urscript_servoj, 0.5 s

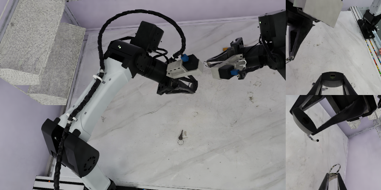R joints 17 101 87 -31 -54 -94, 385 -39 248, 14 90 -42, 64 24 73, 14. L joints -25 103 101 -66 49 61, 307 18 250, -11 -79 -61, -99 12 2, 32. Camera 1 2 848, 41 23 -88, 10 -97 -21
servoj([0.3006, 1.7633, 1.5174, -0.5444, -0.9493, -1.6368]) # right
rq_move(217) # right
servoj([-0.4385, 1.7992, 1.7664, -1.1485, 0.8573, 1.0703]) # left
rq_move(169) # left

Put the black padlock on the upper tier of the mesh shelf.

servoj([0.3686, 1.7279, 1.4395, -0.5145, -0.9289, -1.6837]) # right
rq_move(255) # right
servoj([-0.4588, 1.8203, 1.7790, -1.1798, 0.8489, 1.1055]) # left
rq_move(255) # left
